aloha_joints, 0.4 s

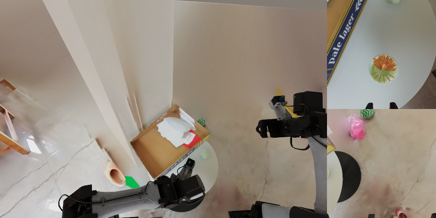R joints -14 76 98 -82 -5 -12, 276 -362 321, 51 -2 -86, -1 -100 2, 95. L joints -76 85 60 -38 -23 -39, 148 -11 132, 48 -30 -82, -54 -84 0, 18. Camera -71 68 894, 64 -1 -77, -5 -100 -3
[-1.333, 1.482, 1.044, -0.669, -0.402, -0.673, 0.19, -0.236, 1.321, 1.710, -1.437, -0.091, -0.216, 1.00]

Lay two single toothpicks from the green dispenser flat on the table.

[-1.411, 1.311, 0.655, -0.190, -0.538, -0.546, 0.18, -0.236, 1.321, 1.710, -1.437, -0.091, -0.216, 1.00]
